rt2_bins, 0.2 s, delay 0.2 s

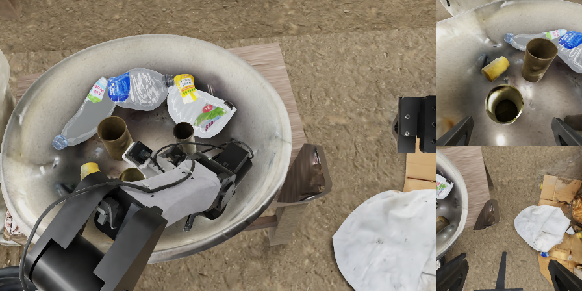R 278 -258 377, 47 -2 -88, -2 -100 1, 92. L 304 179 132, 44 72 -54, 86 -51 2, 88. Camera -2 20 863, 46 3 -89, 2 -100 -2

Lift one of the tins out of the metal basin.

0 128 128 128 128 128 128 0 128 128 128 127 128 127 14
